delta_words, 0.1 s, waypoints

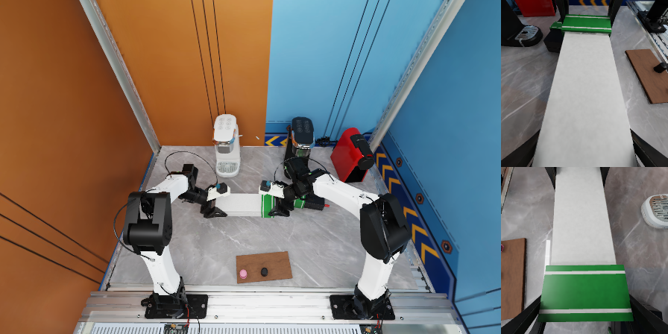R 81 770 458, -63 78 5, 6 -1 100, 87. L -105 789 462, 78 62 0, 0 1 -100, 81. Camera 877, 0 76 64, 100 0 0

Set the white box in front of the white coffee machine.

R left 2 up 1 near 2 ccw 2 tipleft 2 close 41 L right 2 up 1 near 1 tipaway 0 close 41
